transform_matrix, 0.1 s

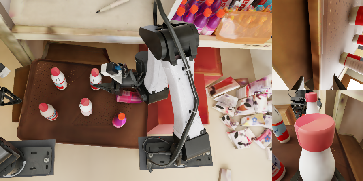R 263 8 407, 10 96 -27, 99 -10 0, 39. L 202 290 348, -7 -76 -65, -10 -64 76, 41. Camera -4 12 1184, 28 -17 -95, -5 -99 16
right matrix: 0.032 0.995 0.097 0.263 0.269 -0.102 0.958 0.008 0.963 -0.005 -0.271 0.407; gripper: 0.039
left matrix: 0.993 -0.098 -0.068 0.202 -0.115 -0.642 -0.758 0.290 0.031 0.760 -0.649 0.348; gripper: 0.041

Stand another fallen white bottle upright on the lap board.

right matrix: 0.038 0.994 0.103 0.263 0.270 -0.110 0.956 0.008 0.962 -0.008 -0.273 0.406; gripper: 0.060
left matrix: 0.993 -0.098 -0.067 0.202 -0.115 -0.642 -0.758 0.290 0.032 0.760 -0.649 0.348; gripper: 0.042
